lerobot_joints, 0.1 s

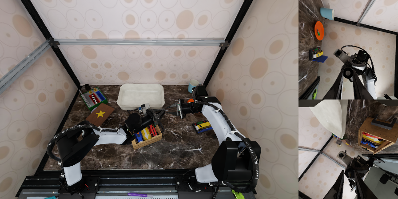R joints 0 87 72 -53 -57 76, 327 -172 232, 23 83 -50, -83 -11 -55, 25. L joints -52 113 57 61 7 -100, 321 -142 228, 51 -85 10, 10 17 98, 21. Camera -58 -53 795, 64 -2 -77, -1 -100 1
{"right_j1.pos": 0.0, "right_j2.pos": 87.4, "right_j3.pos": 72.4, "right_j4.pos": -52.6, "right_j5.pos": -56.7, "right_j6.pos": 76.3, "right_grip.pos": 27, "left_j1.pos": -51.6, "left_j2.pos": 112.8, "left_j3.pos": 56.9, "left_j4.pos": 61.0, "left_j5.pos": 7.0, "left_j6.pos": -100.5, "left_grip.pos": 22}

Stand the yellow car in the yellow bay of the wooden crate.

{"right_j1.pos": -5.1, "right_j2.pos": 88.7, "right_j3.pos": 77.3, "right_j4.pos": -64.4, "right_j5.pos": -57.5, "right_j6.pos": 67.2, "right_grip.pos": 28, "left_j1.pos": -51.6, "left_j2.pos": 112.8, "left_j3.pos": 56.9, "left_j4.pos": 61.0, "left_j5.pos": 7.0, "left_j6.pos": -100.5, "left_grip.pos": 13}
